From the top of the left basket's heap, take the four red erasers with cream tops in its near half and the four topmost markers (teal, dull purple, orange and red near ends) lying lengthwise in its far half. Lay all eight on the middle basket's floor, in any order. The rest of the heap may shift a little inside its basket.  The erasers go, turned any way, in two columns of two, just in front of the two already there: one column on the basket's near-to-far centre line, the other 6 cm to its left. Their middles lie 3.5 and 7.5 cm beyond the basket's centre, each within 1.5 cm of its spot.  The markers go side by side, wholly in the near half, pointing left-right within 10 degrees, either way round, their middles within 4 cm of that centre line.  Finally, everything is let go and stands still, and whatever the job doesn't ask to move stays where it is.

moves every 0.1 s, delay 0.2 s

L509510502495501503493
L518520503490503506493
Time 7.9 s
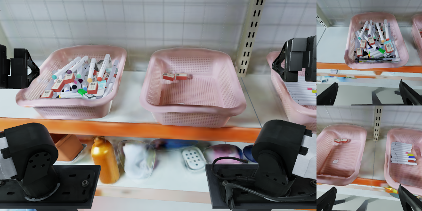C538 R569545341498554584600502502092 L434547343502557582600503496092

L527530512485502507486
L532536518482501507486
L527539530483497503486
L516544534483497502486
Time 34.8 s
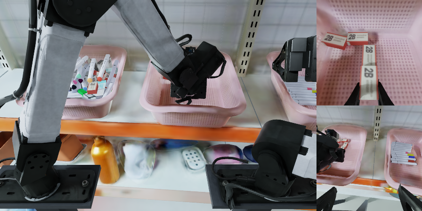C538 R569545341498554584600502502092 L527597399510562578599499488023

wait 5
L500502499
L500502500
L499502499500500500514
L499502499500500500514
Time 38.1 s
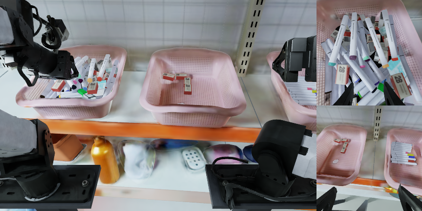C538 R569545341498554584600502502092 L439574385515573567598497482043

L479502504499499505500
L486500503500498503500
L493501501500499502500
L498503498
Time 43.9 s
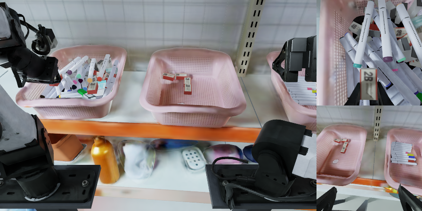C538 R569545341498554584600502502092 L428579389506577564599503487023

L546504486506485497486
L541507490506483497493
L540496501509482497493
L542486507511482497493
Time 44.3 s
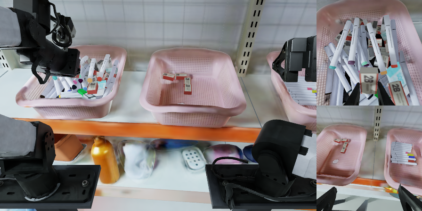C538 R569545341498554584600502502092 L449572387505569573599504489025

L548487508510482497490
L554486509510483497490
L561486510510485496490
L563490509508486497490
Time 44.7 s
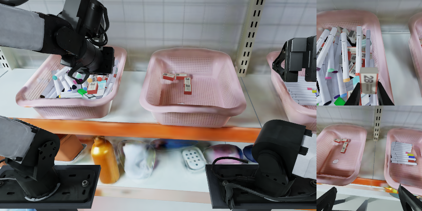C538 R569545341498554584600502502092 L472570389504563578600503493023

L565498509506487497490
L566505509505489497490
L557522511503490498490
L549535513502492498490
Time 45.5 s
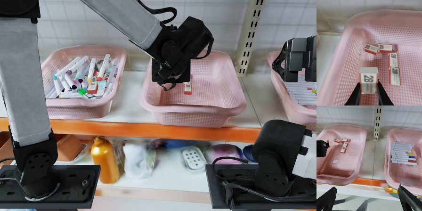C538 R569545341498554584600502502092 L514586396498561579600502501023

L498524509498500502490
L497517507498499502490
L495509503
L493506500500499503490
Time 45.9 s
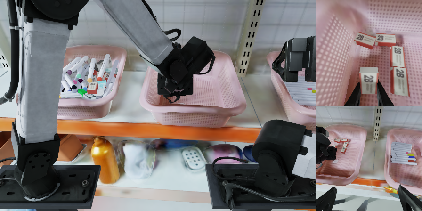C538 R569545341498554584600502502092 L515595399499564577600502500023

L492506499499499503490
L492507499499499503490
L492507499499499503490
L491507499499499503490
L491507499499499503490
L491507499499499503490
L491507499499499503490
L491507499499498503490
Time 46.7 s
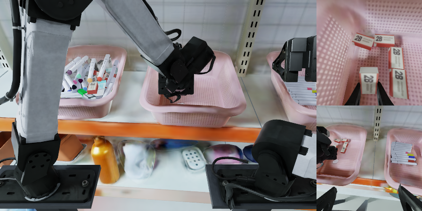C538 R569545341498554584600502502092 L516595399499564577600502500023

L491507499499498503490
L491507499500498503490
L491506499500498503490
L491507499499498503490
L491507499499498503490
L491507498499498503514
L491507498499498503514
L491507498499498503509
L490507498499498503500
L498482497502498499500
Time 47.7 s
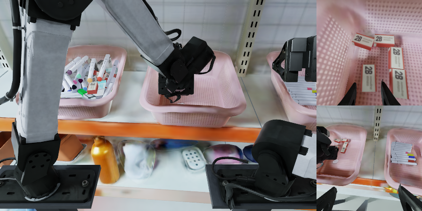C538 R569545341498554584600502502092 L516595399499564577600502500035

L507457496505497494500
L496444484506497495500
L486434475508497495500
L471439468506498498500
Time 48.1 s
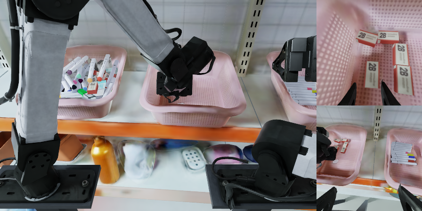C538 R569545341498554584600502502092 L514591397497565576600504500035

L459453465504498501500
L447473467500498502500
L439487469497499501500
L431499469496500501506
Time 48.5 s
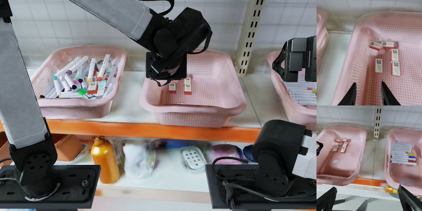C538 R569545341498554584600502502092 L504573387498563578600502500035

L428505469496500501506
L429509469495501502506
L432512470494502502500
L440514475494502502500
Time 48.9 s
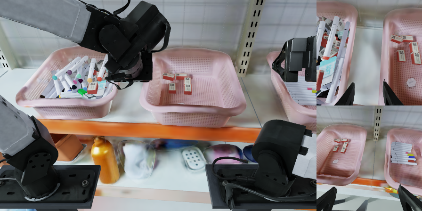C538 R569545341498554584600502502092 L484571379497565576600501502041

L447516479494502502500
L465509493495502502500
L481501504496501501500
L494501508496502501500
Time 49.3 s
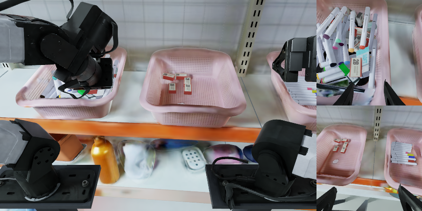C538 R569545341498554584600502502092 L463572373495567574600500506044

L500499509497502499500
L498500506499501500500
L494503501499499503500
L495501500
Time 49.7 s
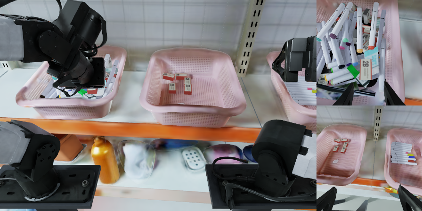C538 R569545341498554584600502502092 L459574375494571570600502507044

L496501500
L496500500
L496499500
L496499500
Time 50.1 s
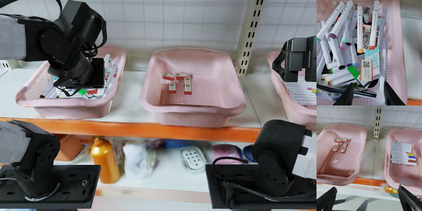C538 R569545341498554584600502502092 L459574375493571570600503507044

L496499500
L496499500
L496499500
L497500500
L498500500
L498500499
hold
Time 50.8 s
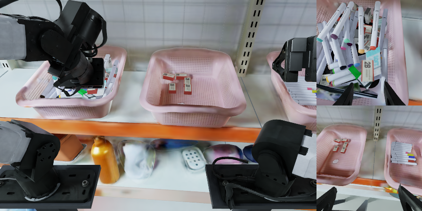C538 R569545341498554584600502502092 L458574375492571570600504508044

hold
L499514500496501500500
L500528501492502499500
L500533504491502499500
L500535502490502500500
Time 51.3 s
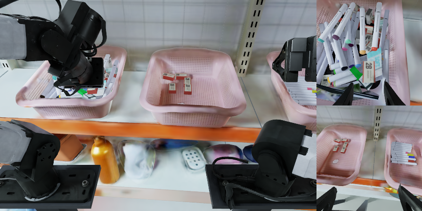C538 R569545341498554584600502502092 L458574376491571570600504509044

L501528500492502499500
L502522499494502498500
L500511500497501499500
L499501503500500500500
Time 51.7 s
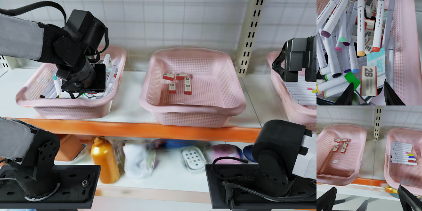C538 R569545341498554584600502502092 L457582379491575565599505509044

L500499502
L501500502
L501499502
L501500502
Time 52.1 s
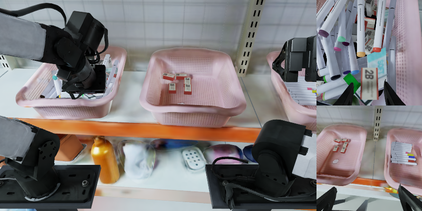C538 R569545341498554584600502502092 L457582380490575565599505509044

L501500502
hold
hold
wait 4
L500500500500500499493
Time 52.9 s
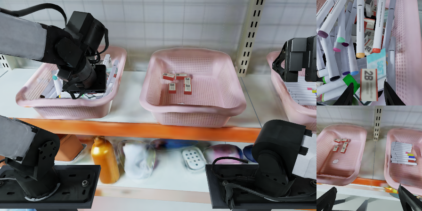C538 R569545341498554584600502502092 L457582380490575565599505509044

L500500500500500499493
L500500499500500500486
L501501499500501500486
L501500499500501500486
L501500499500501499486
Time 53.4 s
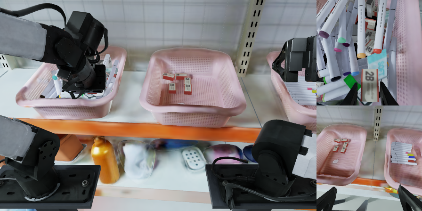C538 R569545341498554584600502502092 L457582380490575565599505509029

L504486500501499498486
L506471500503498497493
L510464501505495499493
L512463502508491501493
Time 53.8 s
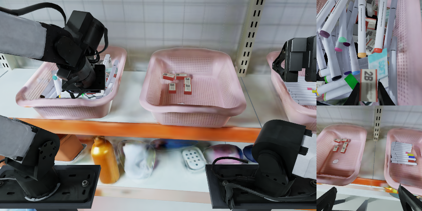C538 R569545341498554584600502502092 L456581380489576564599506509025

L530471500509492501490
L546477499511493500490
L563485499509498498490
L571490500508500497490
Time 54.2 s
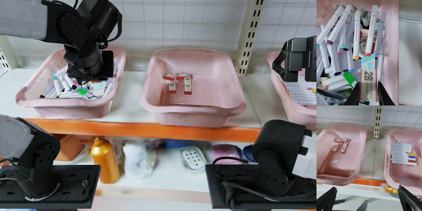C538 R569545341498554584600502502092 L465572379487573568599508510025

L576496501505501496490
L578500501504503495490
L568514501499504495490
L559527501495505495490
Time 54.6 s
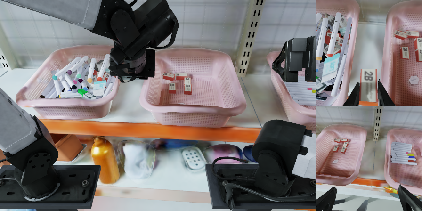C538 R569545341498554584600502502092 L494571379493570571600507503025

L544545508493504498490
L535558514492504500490
L515563514493503504490
L499561513494503506490
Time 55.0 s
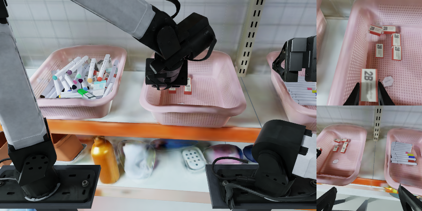C538 R569545341498554584600502502092 L510581382498572570600504499025

L491538516499501506490
L486523516503499507490
L489512515505499506490
L490509514506499505490
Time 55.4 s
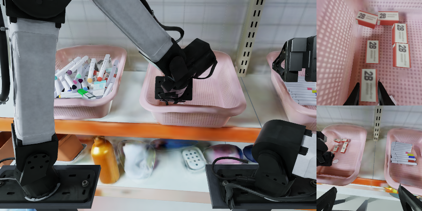C538 R569545341498554584600502502092 L513597390498573568600504498025

L495503518506499503490
L501498521507499501490
L501498519506499502490
L501497516506499502490
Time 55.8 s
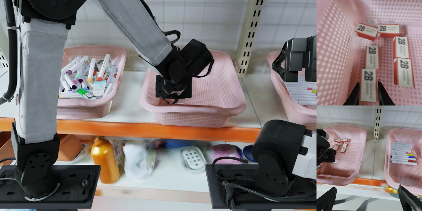C538 R569545341498554584600502502092 L514597396499567574600503499025

L501499507503500501490
L501502500499502499490
L501503498
L500503498
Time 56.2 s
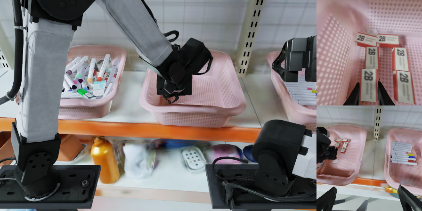C538 R569545341498554584600502502092 L515596400499564577600502499025

L499503497
L499503497
L499503497
L499502497
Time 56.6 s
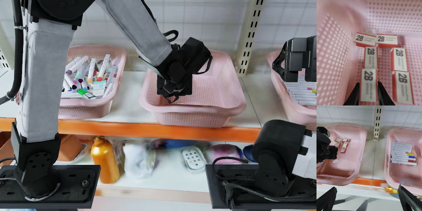C538 R569545341498554584600502502092 L515597401500564577600501499025

L499502497
L499502497
L498502497
L499502497
L498502497
L498502497
L498502497
L498502497499500501514
L498503497499500501514
L498503497499500501509
L497503497
L502481496502499499500
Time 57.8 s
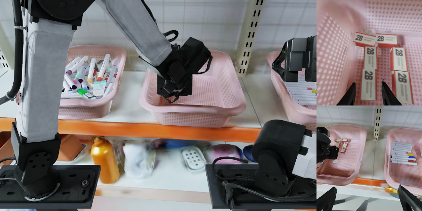C538 R569545341498554584600502502092 L515597401500564576600501498037

L507459496506498496500
L497447488507501498500
L489438482508504500500
L477444481506507501500
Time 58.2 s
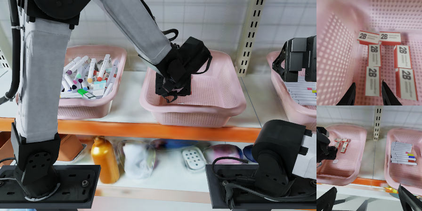C538 R569545341498554584600502502092 L514594399499565576600504499037

L469457483502508503500
L462473489500510502500
L457484493499511500500
L449495495497511499495
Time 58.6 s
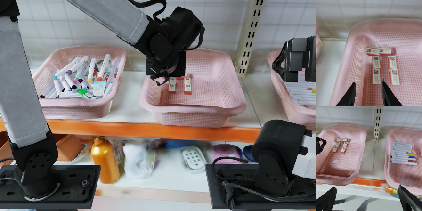C538 R569545341498554584600502502092 L508575396505559581600501494037

L446502496496513499495
L442505498496511499494
L442506499496511500500
L448506501497508501500
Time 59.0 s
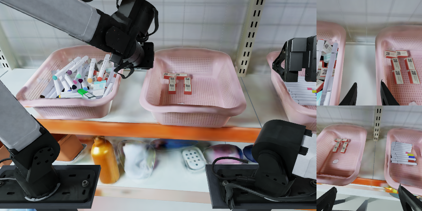C538 R569545341498554584600502502092 L487571397509559580600498490032

L454507503498505502500
L466505509498500504500
L474502515499496506500
L485501514500497505500
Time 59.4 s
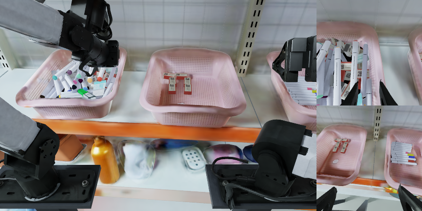C538 R569545341498554584600502502092 L465571401506560580600499493030

L491497514501497503500
L496498506501499501500
L499502501500501500500
L500502499
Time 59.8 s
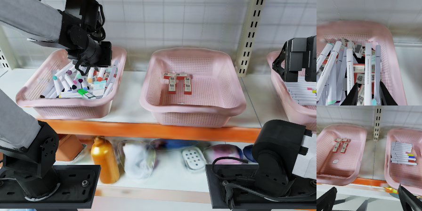C538 R569545341498554584600502502092 L460573404500562579600504497030

L501503498
L502503498
L502503498
L502503498
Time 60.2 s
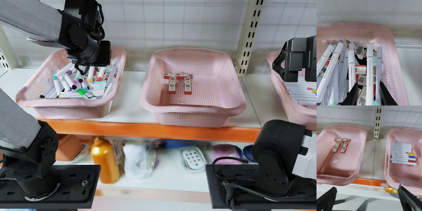C538 R569545341498554584600502502092 L459573405500561579600504497030

L502503498
L502503498
L502503498
L501503498
L501503498
L500503498
L500503498
L500503498
L502507506498500499500
L504511513497501499500
L504516516495501499500
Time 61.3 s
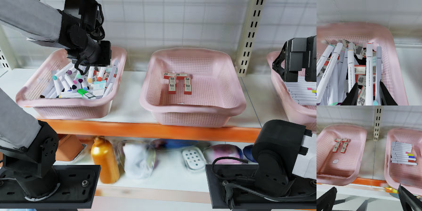C538 R569545341498554584600502502092 L459573405501561579600504496030

L504512519497501499500
L504504519
L504502516500501498500
L501500509500500499500
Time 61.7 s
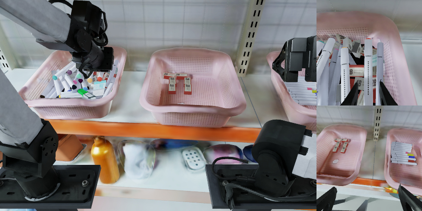C538 R569545341498554584600502502092 L460581409501567574600504495030

L499500504500499500500
L499497503
L500497503
L500497503
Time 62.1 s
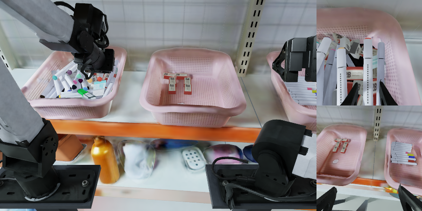C538 R569545341498554584600502502092 L460582409501568574600503495030

L501497503
L501497503
L501497503
L501497503
L501497503
L501497503
L501497503
L500497503
L500498502
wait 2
L500499501500500500493
L500500501500500500493
L500500500500500500486
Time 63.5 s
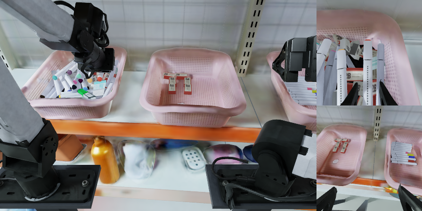C538 R569545341498554584600502502092 L460582410501567574600503495026

L500501500500500500486
L500500500500500500489
L500500500500500500491
L500491493503501502491
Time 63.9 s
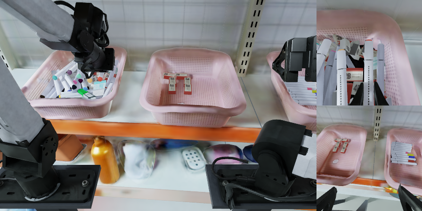C538 R569545341498554584600502502092 L460582410501567574600503495014

L501482486505501503495
L511473481508509504495
L522472477509516506495
L535482475508526510490
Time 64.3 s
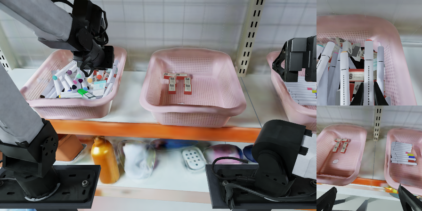C538 R569545341498554584600502502092 L460576409502563578600504494013

L544490473507532514490
L550498471506536516490
L552499471507538517490
L556500474506539517490
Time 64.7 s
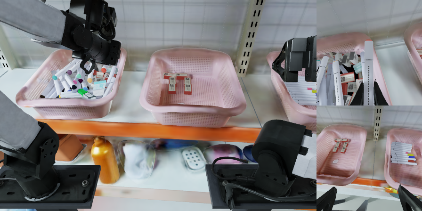C538 R569545341498554584600502502092 L473569403518556581594516469013

L559500477506539517490
L562502476506539517490
L563503475506539517490
L563503473506539517490
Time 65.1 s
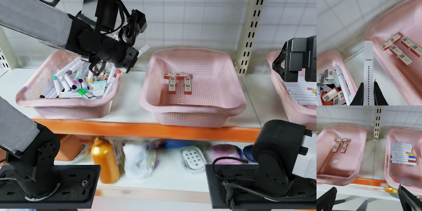C538 R569545341498554584600502502092 L491569396539556573571532437013

L562504472507539516490
L561509473509539515490
L559515472510539514490
L555527473511539513490
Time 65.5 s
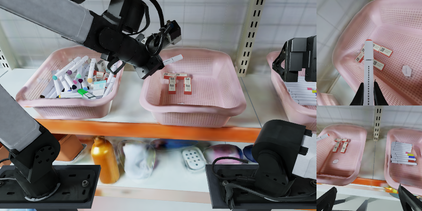C538 R569545341498554584600502502092 L511571388555561558535546418013

L553533474512539511490
L543541480511532511490
L535543485510526510490
L517536499509514509490
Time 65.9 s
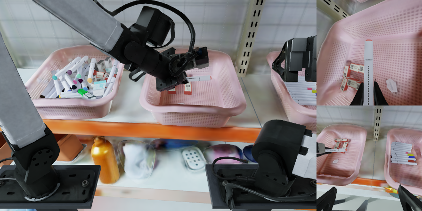C538 R569545341498554584600502502092 L525581383564563544502555417013

L503528511507504507490
L499516513505500505490
L499510511504499503490
L499504506502500501490
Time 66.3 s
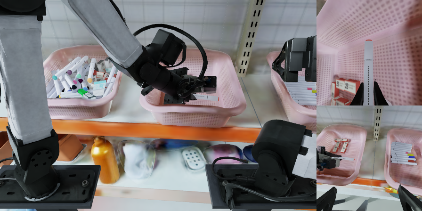C538 R569545341498554584600502502092 L531594383564566540485561422013

L499502501
hold
hold
hold
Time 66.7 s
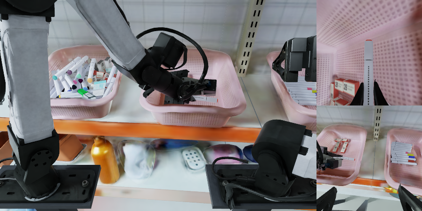C538 R569545341498554584600502502092 L531595384563566541485562423013

hold
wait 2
L499501499499501500514
L499502499499501500509
L499502498499501500506
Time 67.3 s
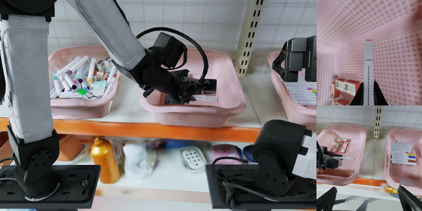C538 R569545341498554584600502502092 L531595384563566541485563423015

L499502498
L493492488498499499500
L488482478497497499500
L476468478491491496500
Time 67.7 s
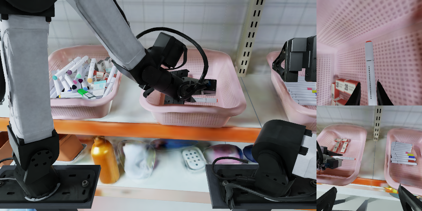C538 R569545341498554584600502502092 L531595384563566541485563424022

L470456485487485491500
L461459497485475488500
L452469505483467487500
L448481506482464485500
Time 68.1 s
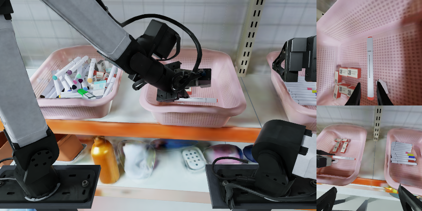C538 R569545341498554584600502502092 L523585380560568542493557418022

L448485506482462483500
L449488506484461481506
L450489506486461480506
L449493506488460480506
